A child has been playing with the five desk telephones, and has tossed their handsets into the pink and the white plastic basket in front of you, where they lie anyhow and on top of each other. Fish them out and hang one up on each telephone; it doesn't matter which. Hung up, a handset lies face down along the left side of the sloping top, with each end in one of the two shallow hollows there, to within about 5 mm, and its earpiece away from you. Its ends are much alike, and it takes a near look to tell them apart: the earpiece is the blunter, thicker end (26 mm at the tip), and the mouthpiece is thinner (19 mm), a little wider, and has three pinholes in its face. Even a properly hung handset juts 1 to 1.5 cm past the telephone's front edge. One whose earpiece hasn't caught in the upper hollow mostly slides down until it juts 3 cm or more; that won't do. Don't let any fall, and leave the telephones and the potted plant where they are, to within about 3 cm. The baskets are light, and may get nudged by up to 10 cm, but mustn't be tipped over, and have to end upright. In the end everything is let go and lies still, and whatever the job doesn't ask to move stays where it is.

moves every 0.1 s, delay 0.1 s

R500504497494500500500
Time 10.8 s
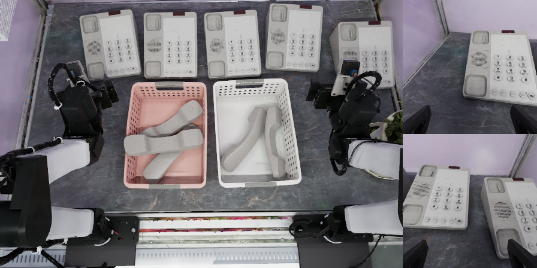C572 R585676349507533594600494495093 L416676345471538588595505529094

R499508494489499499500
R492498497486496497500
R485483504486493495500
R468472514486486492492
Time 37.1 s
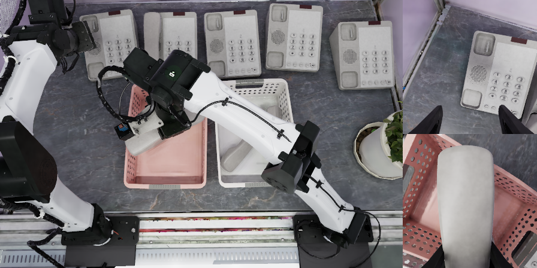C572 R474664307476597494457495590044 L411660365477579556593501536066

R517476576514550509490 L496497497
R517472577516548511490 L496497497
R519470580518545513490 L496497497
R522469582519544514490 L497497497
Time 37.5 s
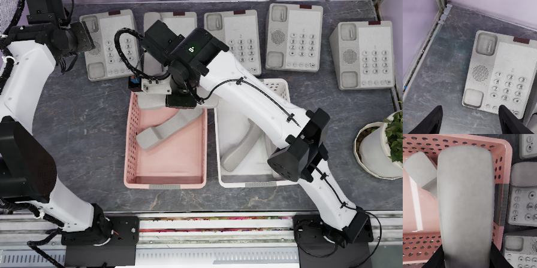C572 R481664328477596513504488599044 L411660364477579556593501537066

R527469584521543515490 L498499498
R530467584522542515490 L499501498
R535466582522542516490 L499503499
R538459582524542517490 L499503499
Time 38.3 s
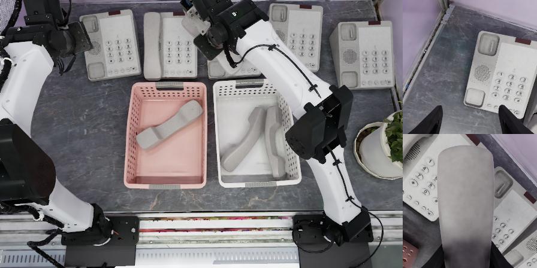C572 R504665370487586549578478559044 L410659363476579556592501538066

R514496525506547524490
R497512513502541522490
R485527507501528516490
R480535507501518510490
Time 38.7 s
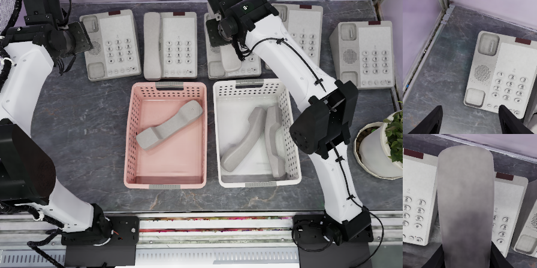C572 R510667375494585552598495520044 L410659363476579556592501538066

R486529508503511505490
R492521511504508503490
R496506513506506503490
R497495514508505503490
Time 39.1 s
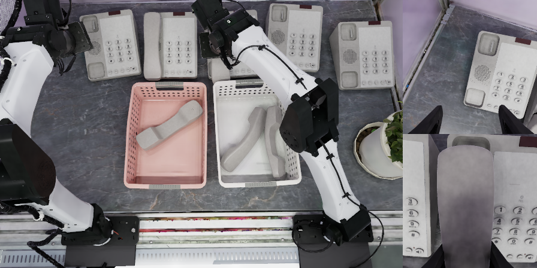C572 R507681373496589546599499510044 L410659363476579556592501538066

R497490514508503503490
R498489513508503502490
R498489512508502502490
R498489512508502502490
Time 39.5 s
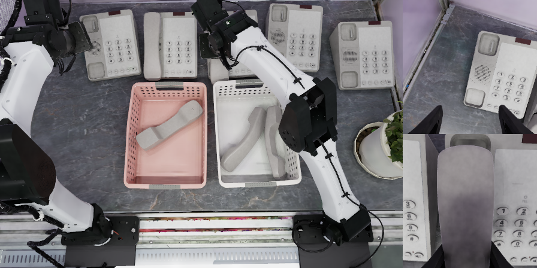C572 R506682374496588547600500509044 L410659363476579556592501538066

R499489511507502501490
R500486509506502501490
R500486507505502501490
R500488505504501501490
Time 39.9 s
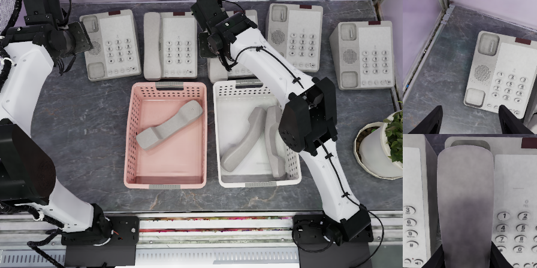C572 R506682376496587549600500507044 L410659363476579556592501538066

R500489503503500501490
R499490502
R500491500
R500492499
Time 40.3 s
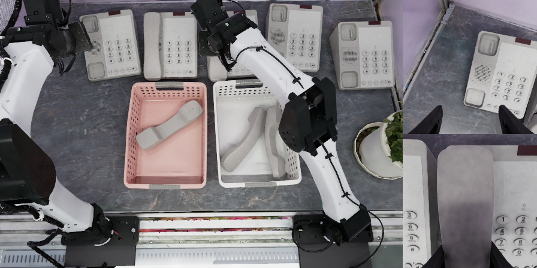C572 R506681377496586551600500507044 L410659363476579556592501538066

R500492499
R500492499
R500493499
R500496499
hold
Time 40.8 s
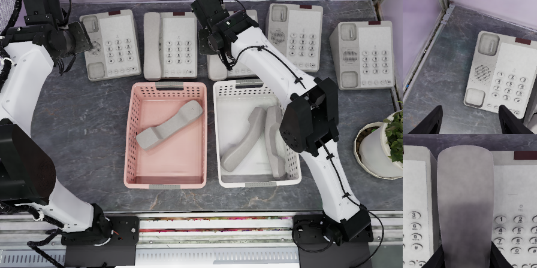C572 R506679377495585553600501507044 L410659363476579556592501538066

R500504499
R500504499
R500504499
R500504499
R500504499
R501504499
R500504499
R500504499
R500507505500501500490
R500510511501501501490
R501514512
R500519511
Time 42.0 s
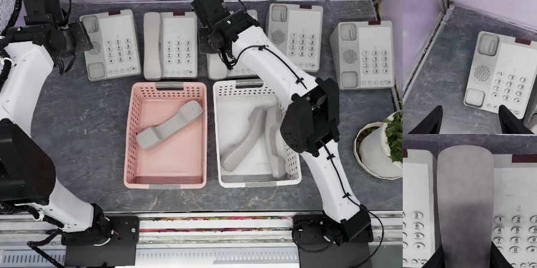C572 R506678377495584553600502507044 L410659364476579556592501538066

R500524509
R501527508
R502530506498501499490
R502530505497501499490
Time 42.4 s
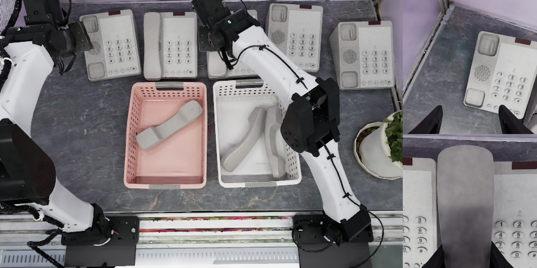C572 R506677379494583555600503507044 L410659364476579556592501538066

R501529504497501499490
R501528503497501499490
R501526503497501499490
R501524503
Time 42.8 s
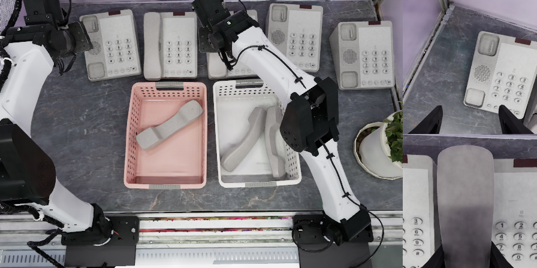C572 R506679379494583555600503507044 L410659364476579556592501538066

R501523503
R501523503
R501520503
R500512502
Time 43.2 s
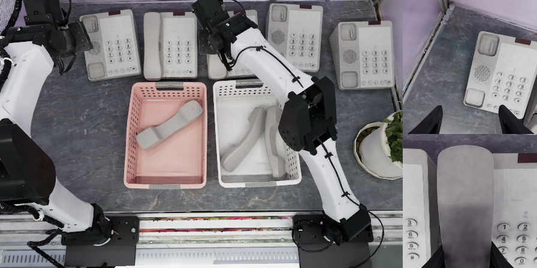C572 R506683379495584553600501506044 L410659364476579556592501538066

R499502502
hold
hold
R499498500
R499498500
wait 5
R500499500500500500524 L510503498498506501500
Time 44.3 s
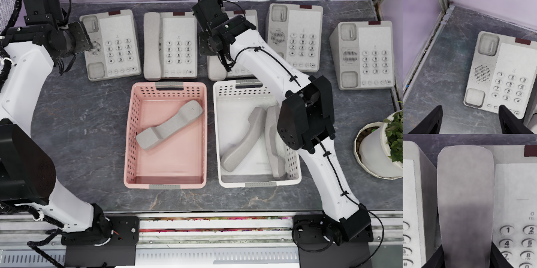C572 R506685380495585553600502506044 L410659364476579556592501538066

R500500500500500500524 L521506496495511501500
R500500500500500500522 L539510490492520502500
R500502499 L554513486490527502500
R501503498 L569517477488534502506
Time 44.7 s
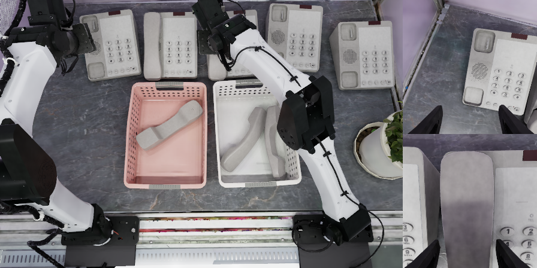C572 R506684380495584554600503506066 L414661363479580555595504530066

R501503498 L574514470488538501506
R504496492498500498500 L575510464489539501506
R506489487496500497500 L573506461490540501500
R506474482496501497500 L571507456490541501500
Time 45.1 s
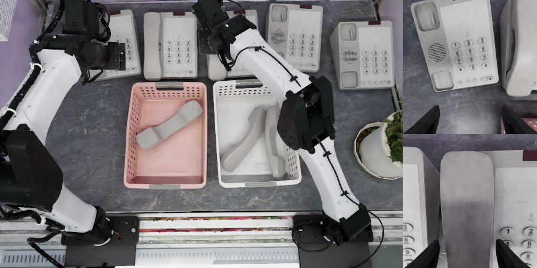C572 R506684380495585553600502506066 L435667356495587550600508495073

R506457480498501498500 L569509452490541501500
R504445477501501500500 L565510447489541501500
R503439472503500501500 L562508443490541500500
R501441472504500501500 L556507442491540500500
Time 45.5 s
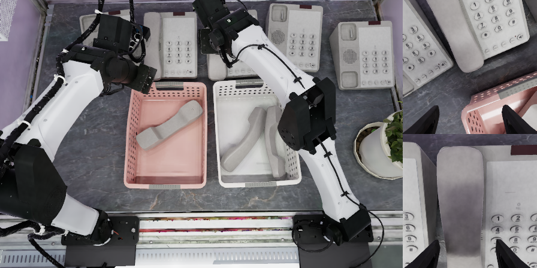C572 R507679376497587550600501504066 L456672344511591540590508457074

R501450474504499501500 L551506440491538499500
R503469482 L542504446492533499500
R506486487 L535503451493528499500
R506493491 L525501461494521499500
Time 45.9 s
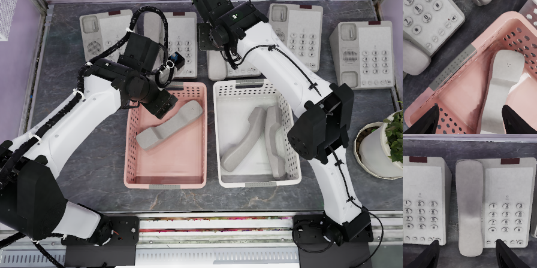C572 R506666371494584553600504506066 L471675329521594527569505428074

R506492492 L518499468495515498500
R505491493 L511497477496510498500
R505489494 L506496483497506498500
R504487494 L504496486497505498500
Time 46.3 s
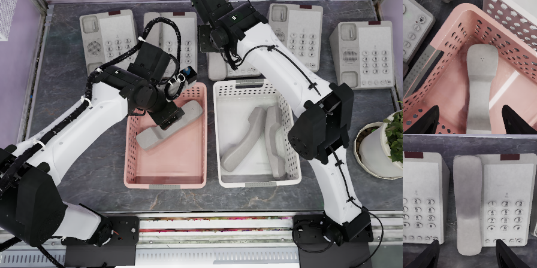C572 R507668370495585552600503506066 L476676323524595522560503420074

R503488495 L504496487497504498500
R500491497 L504496487497504498500
R499497499 L504496487497504498500
R500503500 L504496488497503498500
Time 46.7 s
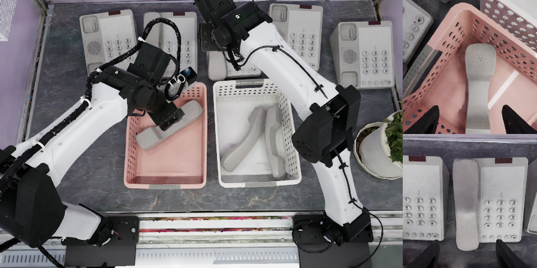C572 R508663369495584554600502505066 L476675322525595521559503419074

R500505500 L503498492498502499500
R500504501 L501500495
R500504501 L500501498
R500504501
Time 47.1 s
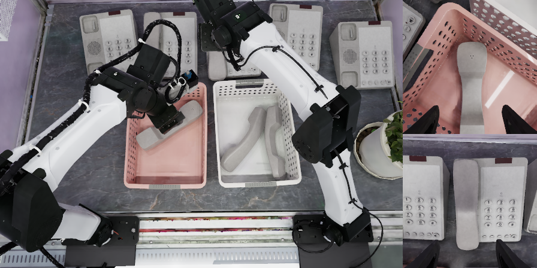C572 R508663369495584554600502505066 L477675320527595519557500418074

R500504501
R499503501
R500504501
R499503501
R499503501
R499503501
R500503501
R499503501
R500503501
R500503501
R500503501 L506506510503499499500
R499503501 L512512518506499497500
R499502501 L514526516504499498500
